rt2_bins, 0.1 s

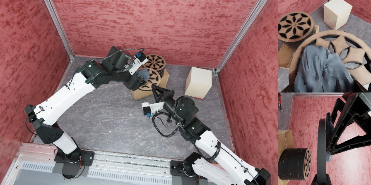R 262 -74 332, 75 66 -1, 0 1 100, 9. L 302 1 349, 51 -58 -64, -75 -66 0, 74. Camera -159 -31 904, 56 3 -83, 10 -99 3

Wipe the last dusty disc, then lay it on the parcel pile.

0 128 128 128 128 128 128 255 131 124 129 128 128 128 169
